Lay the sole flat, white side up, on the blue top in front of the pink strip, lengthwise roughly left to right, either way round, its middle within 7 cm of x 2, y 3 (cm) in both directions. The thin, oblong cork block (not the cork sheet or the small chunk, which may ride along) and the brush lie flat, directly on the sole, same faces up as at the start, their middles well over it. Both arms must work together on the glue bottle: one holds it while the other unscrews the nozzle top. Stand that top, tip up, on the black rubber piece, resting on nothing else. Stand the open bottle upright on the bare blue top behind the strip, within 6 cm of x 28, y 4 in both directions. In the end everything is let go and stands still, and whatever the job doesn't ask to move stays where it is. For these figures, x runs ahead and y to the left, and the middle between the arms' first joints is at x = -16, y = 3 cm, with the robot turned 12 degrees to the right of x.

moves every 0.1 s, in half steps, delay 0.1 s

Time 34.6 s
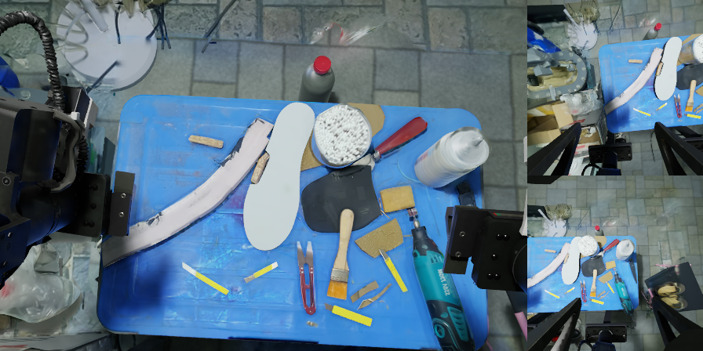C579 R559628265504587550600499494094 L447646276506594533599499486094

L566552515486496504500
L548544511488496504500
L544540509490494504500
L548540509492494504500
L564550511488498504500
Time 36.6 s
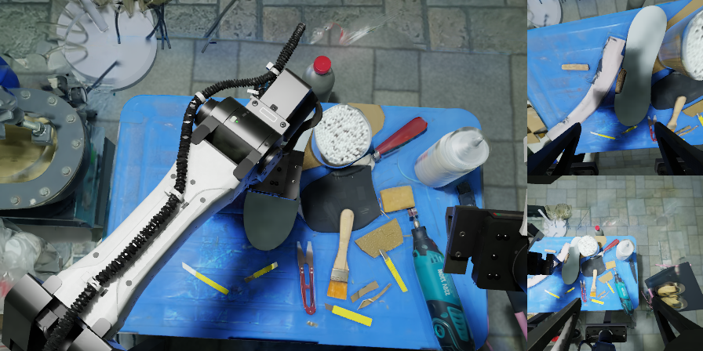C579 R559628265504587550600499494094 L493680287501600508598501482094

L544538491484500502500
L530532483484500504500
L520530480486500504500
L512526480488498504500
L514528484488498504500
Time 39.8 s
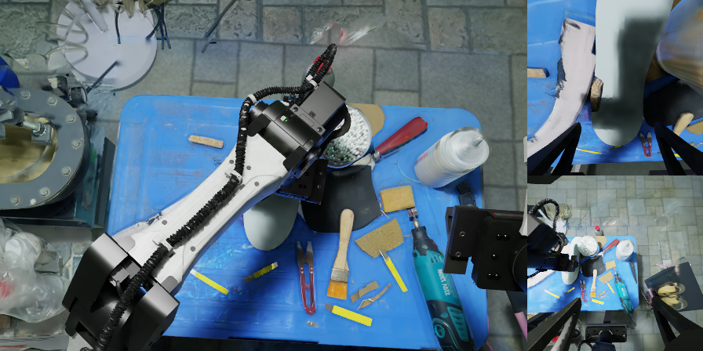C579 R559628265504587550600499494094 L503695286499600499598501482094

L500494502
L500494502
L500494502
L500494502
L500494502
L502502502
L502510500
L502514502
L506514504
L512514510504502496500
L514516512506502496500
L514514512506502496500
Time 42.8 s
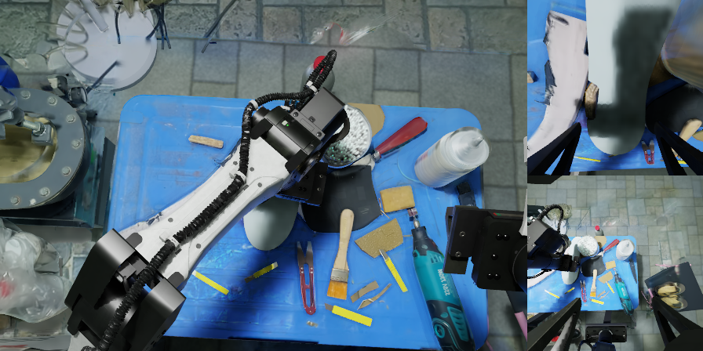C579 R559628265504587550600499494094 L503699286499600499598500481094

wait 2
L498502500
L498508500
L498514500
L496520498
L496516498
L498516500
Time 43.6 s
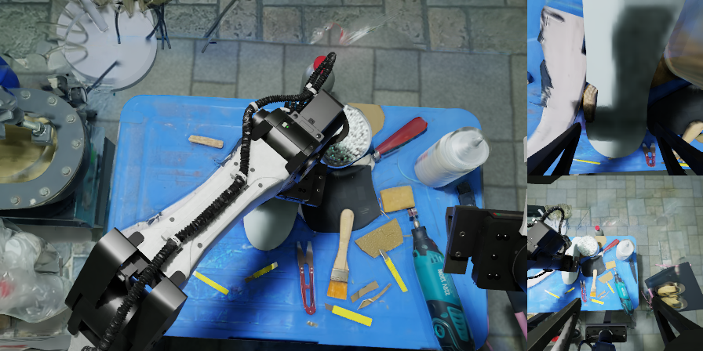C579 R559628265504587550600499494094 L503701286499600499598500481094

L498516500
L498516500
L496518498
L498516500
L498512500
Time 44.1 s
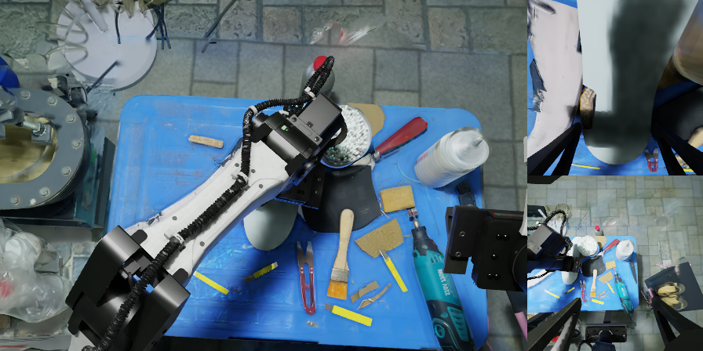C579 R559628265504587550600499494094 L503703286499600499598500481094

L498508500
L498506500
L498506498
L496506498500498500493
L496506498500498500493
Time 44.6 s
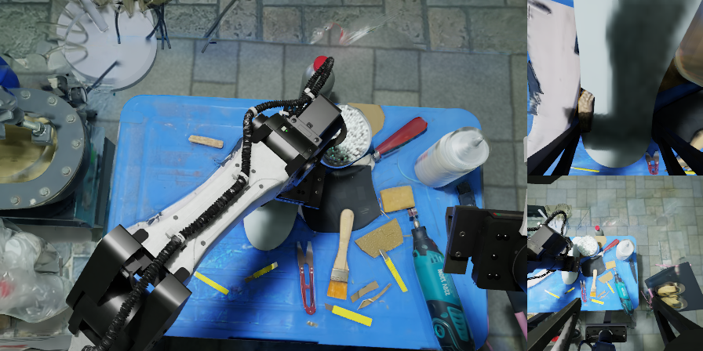C579 R559628265504587550600499494094 L503704286500600500598500481092

L498502498500498500486
L500498502500498500486
L502496502500498500486
L500496502500498500493
L502496502500498500493
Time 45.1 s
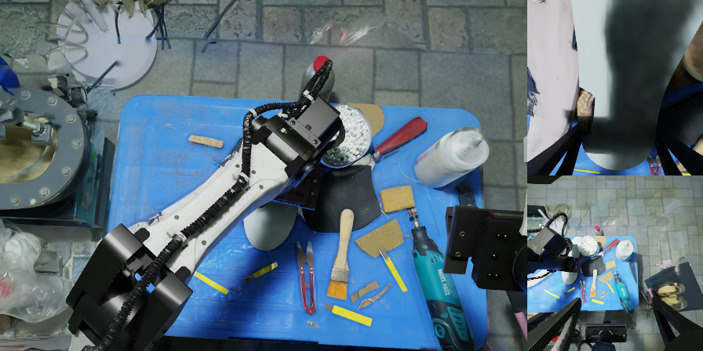C579 R559628265504587550600499494094 L503705285499600499598501481086

L502496502500500500493
L502496502
L502496502
L502496502
L500496502
L500496502
L502496502
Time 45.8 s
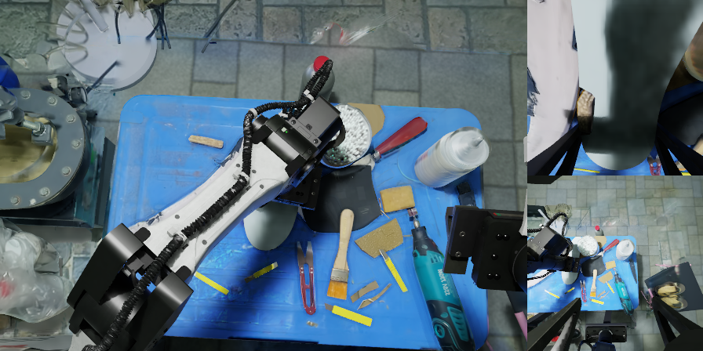C579 R559628265504587550600499494094 L503705285499600499598501481086

L500496502
L500496502
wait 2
L498488500
L498478498
L494462496
L488448492
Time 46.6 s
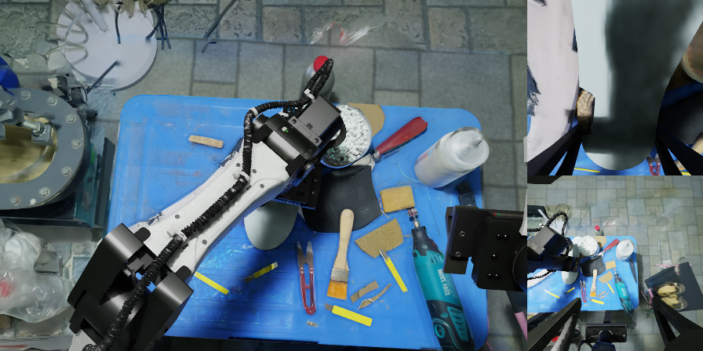C579 R559628265504587550600499494094 L503705285499600499598501481086

L478438484
L470426481502502498490
L455420471504510496490
L439426457504518496490
L423448446502528498490
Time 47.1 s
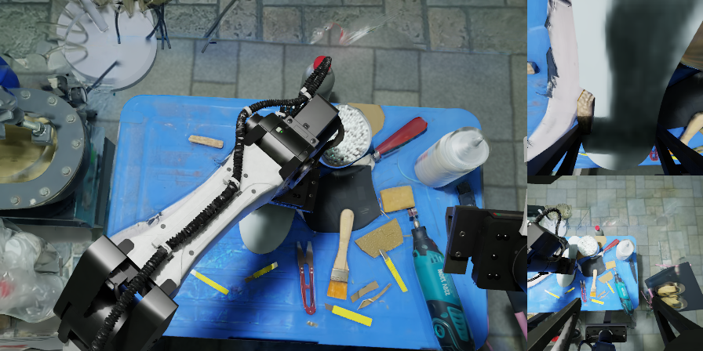C579 R559628265504587550600499494094 L500698282499600498598501479086

L421466446502536498490
L431478449504546498490
L443484455506552494490
L455486459508556492490
L457488461510558492490
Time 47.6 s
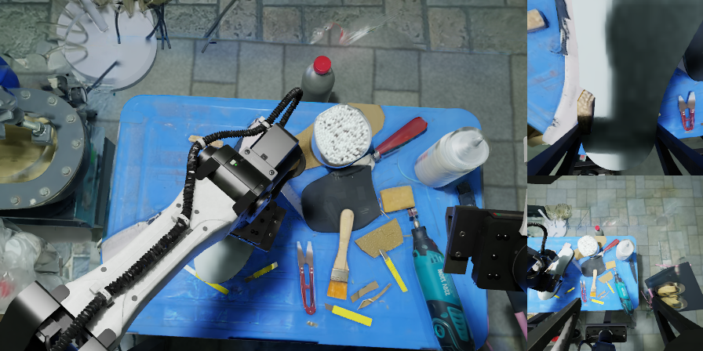C579 R559628265504587550600499494094 L486694269496600495590501457086

L461490463510560492490
L461492461508562492490
L463494459508562492490
L461496457508562492490
L461496455508562492490
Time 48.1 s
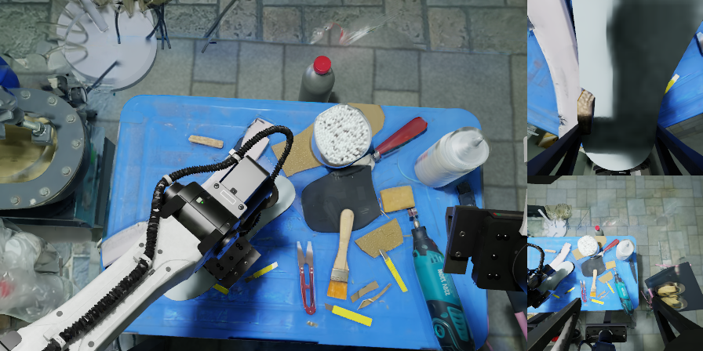C579 R559628265504587550600499494094 L478694259497600496571499429086

L463496455508562492490
L463498455508564494490
L465500457506560494490
L475500469506548494490
L481502472506542494490
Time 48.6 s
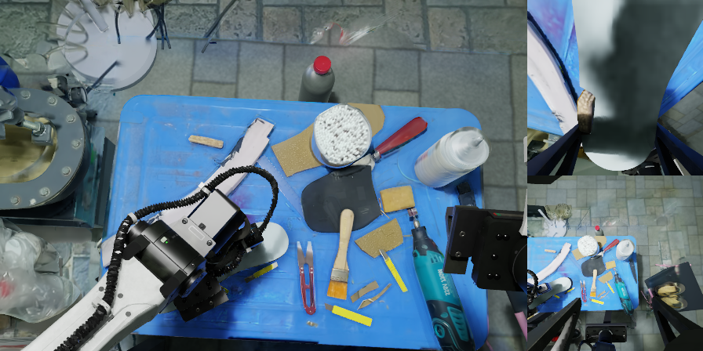C579 R559628265504587550600499494094 L470695250497600497543498410086

L483502476506538494490
L483502474506534496490
L483500476506530496490
L490500482506524496490
L488502484504520496490
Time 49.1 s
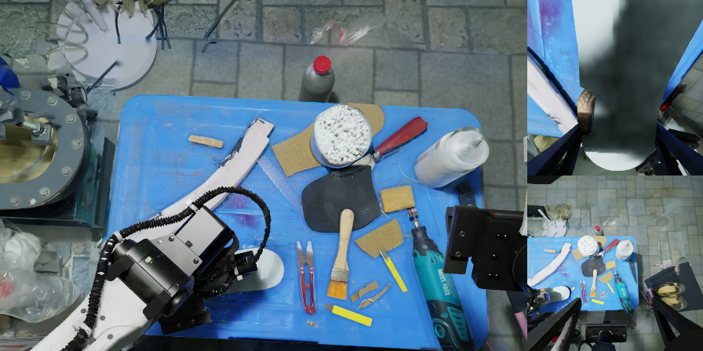C579 R559628265504587550600499494094 L467695246498600497526498403086

L488502482504520496490
L486504480504520498490
L486502478504522496490
L490502484504518496490
L492502488504512498490
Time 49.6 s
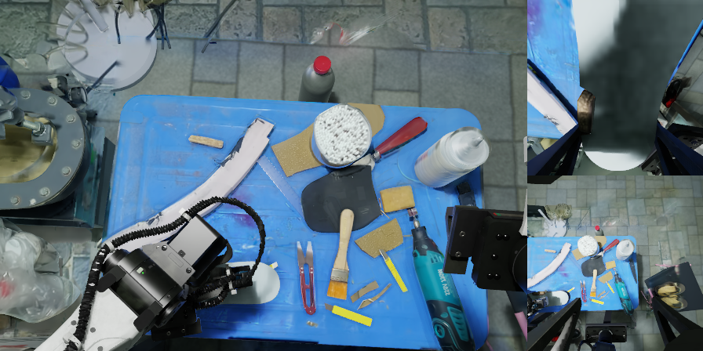C579 R559628265504587550600499494094 L465695243498600498517498401086

L496502492504508498490
L496502492504506498490
L496502492504506498490
L494502492504506498490
L496502496504504498490
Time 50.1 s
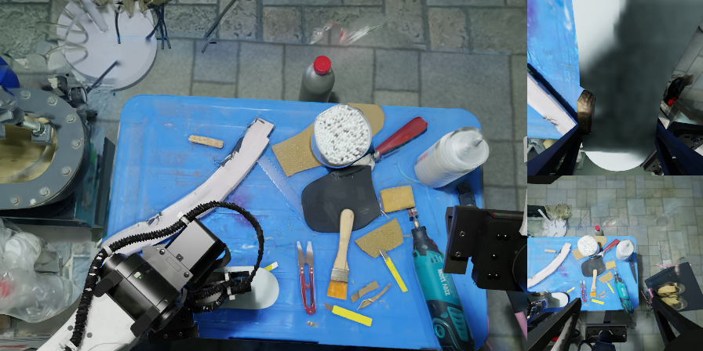C579 R559628265504587550600499494094 L465695242499600498514498401086

hold
hold
hold
hold
hold
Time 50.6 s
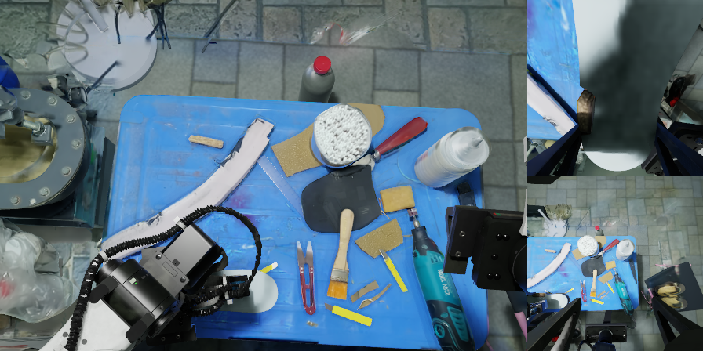C579 R559628265504587550600499494094 L464695242500600499512499401086

hold
L498508500
L498516500
L500528500
L502536502
L502540502
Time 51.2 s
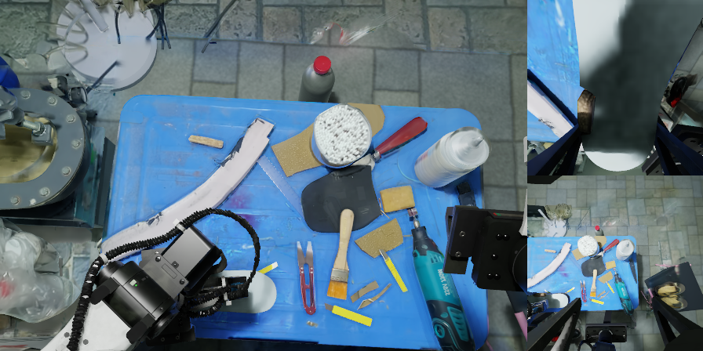C579 R559628265504587550600499494094 L464698242500600500512500401086

L502542502
L502536504
L504530504
L504520504
L502516502
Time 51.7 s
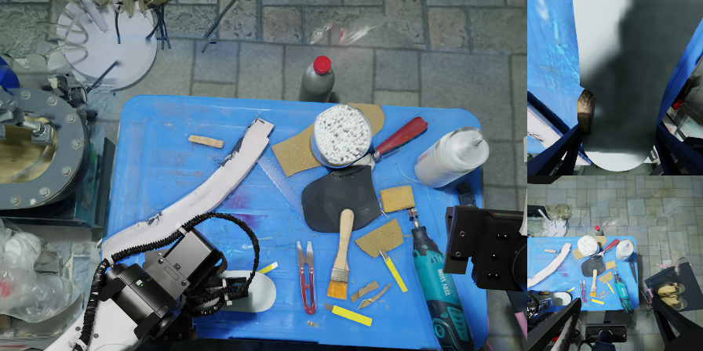C579 R559628265504587550600499494094 L464703242500600501512501401086

L500512500496500502514
L498512498496500504508
L498510498496500504506
L496510496494500504500
L496508498
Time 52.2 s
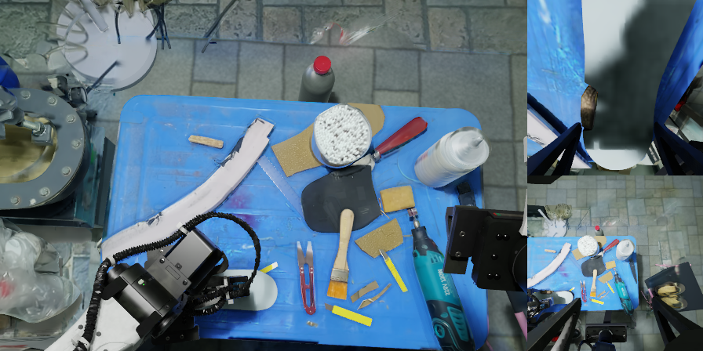C579 R559628265504587550600499494094 L464704242501600501512501401093

L498504498
L500488500
L500474502
R502506508498508502500 L504458502500498500500
R506514514496516506500 L508442504500496500500
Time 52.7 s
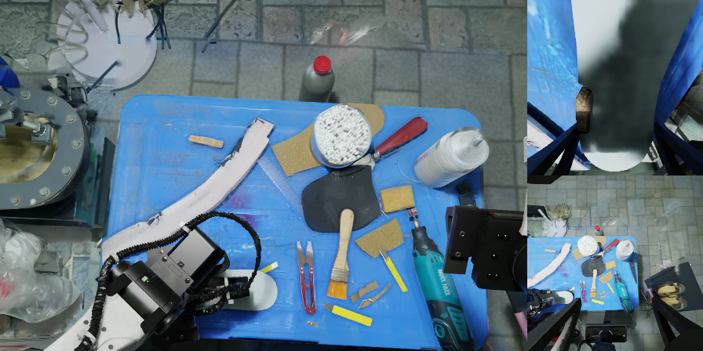C579 R559628265504587550600499494094 L464704242499600499512500401093

R511524526492526510500 L522440506500486498500
R513532536490536512500 L532444503500478500500
R517538546488542514500 L550458505498464500493
R519534548490548514500 L562472507496452502493
R521530550492552514500 L572486510494442504489
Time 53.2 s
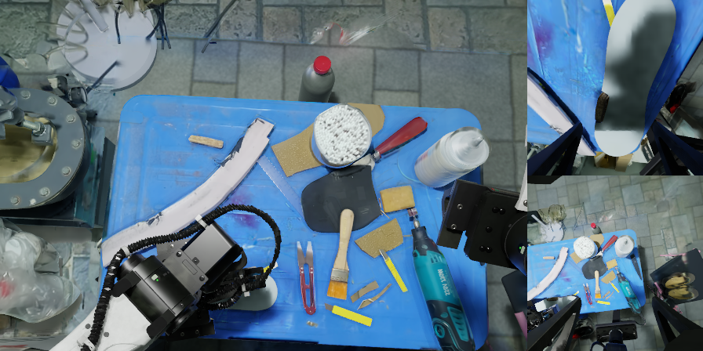C579 R560634269504591542598505479094 L472696245501600502519502402088

R521524550494552514500 L576490512496436504493
R517508538498540508500 L550488509496450502500
R517510538498540508500 L552488511498448502494
R517514540496542508500 L558488513496444502494
R513512532496534506500 L550490509498456502500
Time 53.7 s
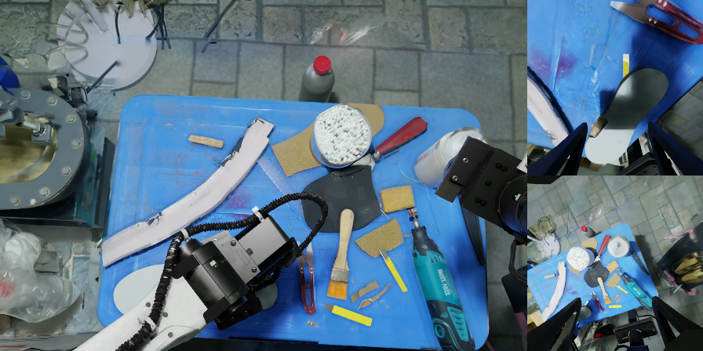C579 R563640276507594534588510454094 L486695248500600501545500411076

R515520534494536508500 L554490509498454502494
R515522536492540510500 L558490509496448502494
R513514530494534506500 L548490511498458502500
R515522528490536508500 L554492511498454502494
R515526526488540510500 L556490509496448504494
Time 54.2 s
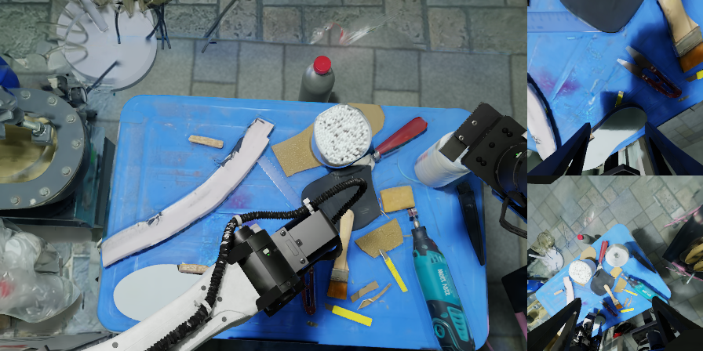C579 R566645283507595529577514437094 L498695251501600501564500424068

R512518520490534508500 L548492509496458504500
R512526518486538510500 L552492509496454504493
R514530518484542512500 L552492507494448504494
R512522512486534508500 L544492505496458504500
R512528510484534510500 L548494505496454504494
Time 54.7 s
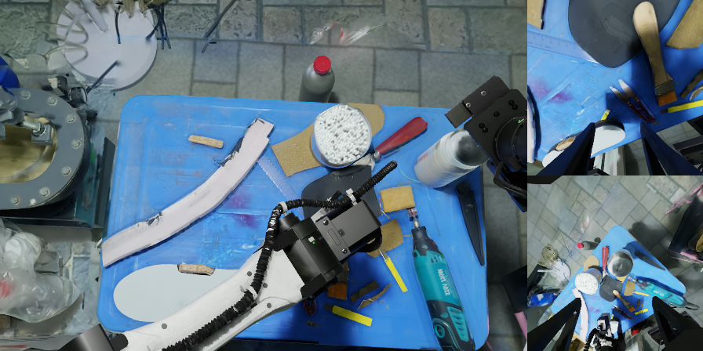C579 R567649291506597525562516423094 L511695255502600502581499441058

R510528506482536510500 L546494503494452506494
R510520506486530508500 L542496505494458506500
R508524502484528508500 L536498501494460506494
R508520494484524508500 L526496497494462508494
R508516494486522508500 L528496499494466506500
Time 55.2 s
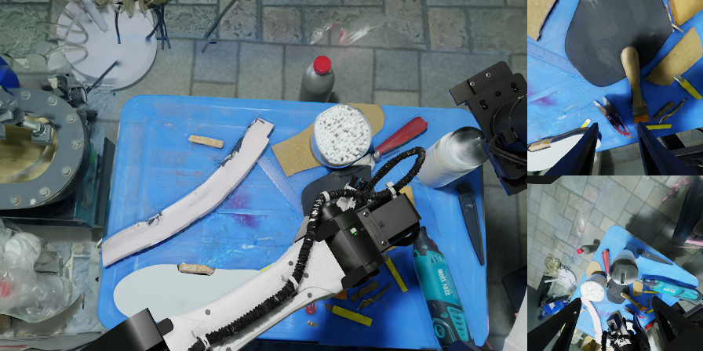C579 R569653295505598520548515414094 L522694258502600502592499460048

R508516492486518506500 L524496497496470506500
R504516488488514506500 L510498494494476506500
R502512486488510506500 L506500494494478506500
R502512486490508504500 L506500494494480506500
R502512486490506504500 L510500496496482506500
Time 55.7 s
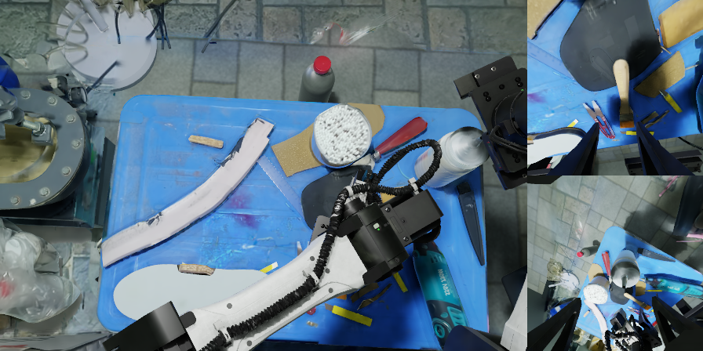C579 R569654296505598519542515411094 L528694259502600501596498472047

R502510486490506504500 L510500494496482506500
R502512486490506504500 L510500494496482506500
R502510488490504504500 L506500494494484506500
R500506492494502502500 L500500494494488506500
R498502494 L494500492494490506500
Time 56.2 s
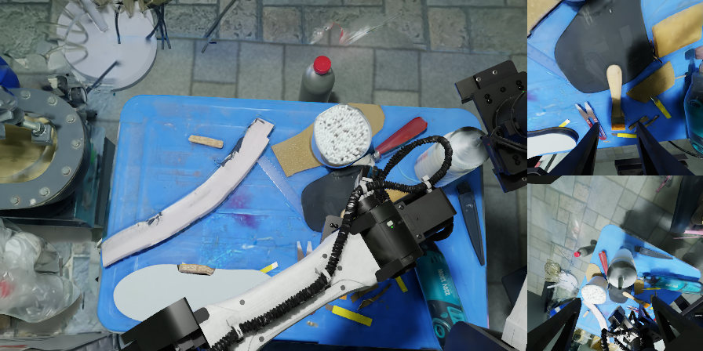C579 R570655295504599515540512409094 L531694260502600502598498479047

R498498496 L492500490496492506500
L494500492496494506500
L494500492496494506500
L496502492496496504500
L494502494
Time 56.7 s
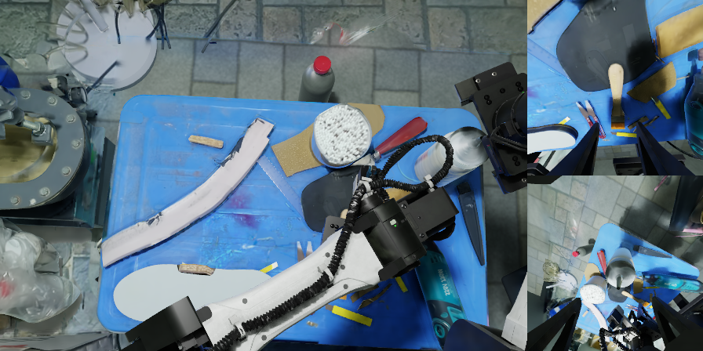C579 R570655295504599514539511409094 L531694260500600501598500482047

L496502496
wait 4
L502512498
L504522498
L506536496
L506548496500498500500
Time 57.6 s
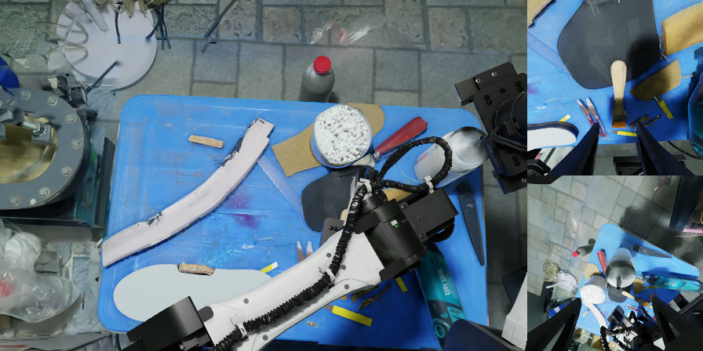C579 R570655295504599514539511409094 L530694259499600499599501483047

L508554496
L510552500
L510544504504498496500
L510538506504498494500
L510534506504500494500
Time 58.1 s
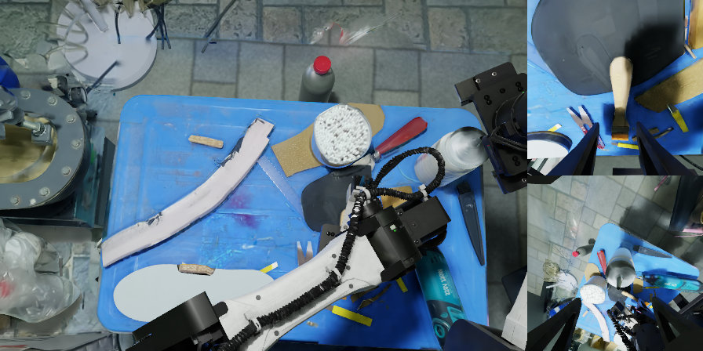C579 R570655295504599514539511409094 L530702257497600498599503484047

L510530506504500494500
L510522506
L508518506
L506514504
L504514502
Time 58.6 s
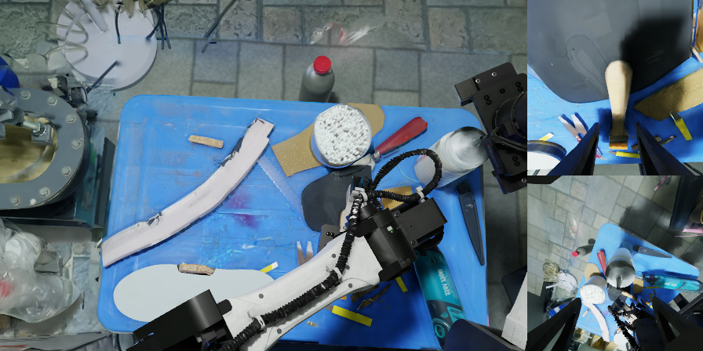C579 R570655294503599514539511409094 L531705258499600499599501484047

L502514502500500498495
L502512502500500498495
L502510502500500498492
L502506502502500500492
L502504502502500500492
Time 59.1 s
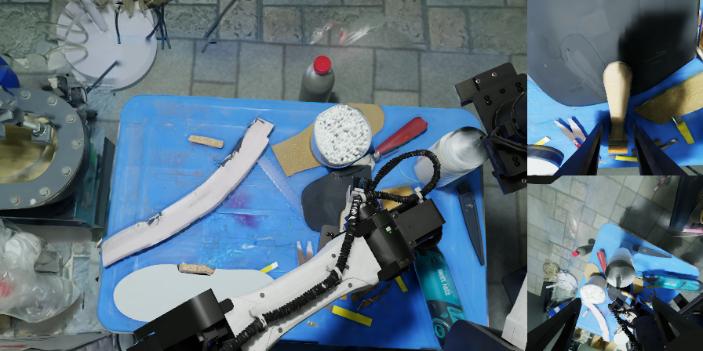C579 R570655294504599514539511409094 L531706258499600499599501484038

L502500502500500500492
L500500502500500500492
L500498502500500500492
L498500500500500502492
L496500500500500502492
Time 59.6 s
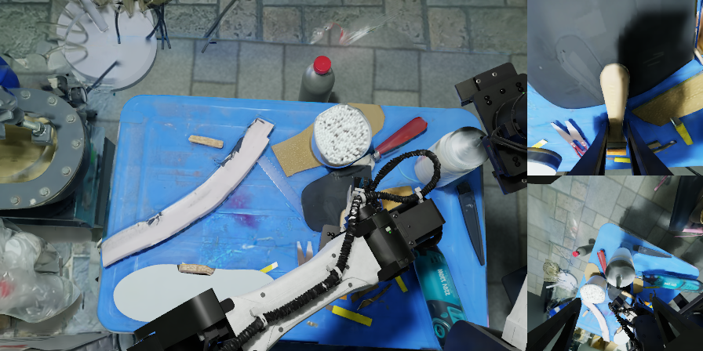C579 R570655294504599514539511409094 L531707258500600499599500484023

L496498500500500502492
L498500500500500502492
L498498500500500502495
L498498500500500502495
L498484500500500502506
